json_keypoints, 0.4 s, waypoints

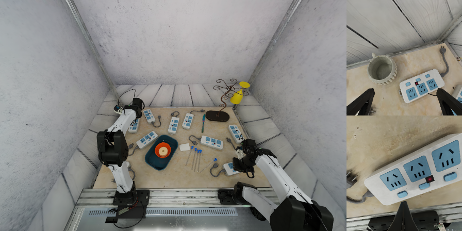R 136 -338 64, -1 -1 -100, -23 -97 1, 0. L 449 415 181, 29 71 -65, 94 -32 7, 95. Camera -55 60 801, 66 0 -75, -1 -100 0
{"right": {"points": [136.9, -336.8, 184.4, 138.4, -328.0, 64.3, 133.9, -347.5, 64.5]}, "left": {"points": [414.5, 330.1, 258.3, 503.5, 396.3, 184.8, 394.7, 433.5, 176.9]}}

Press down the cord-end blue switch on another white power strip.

{"right": {"points": [147.4, -337.8, 172.2, 144.3, -325.4, 52.5, 139.7, -344.8, 52.3]}, "left": {"points": [414.2, 330.3, 258.1, 503.4, 396.4, 184.5, 394.6, 433.5, 176.3]}}
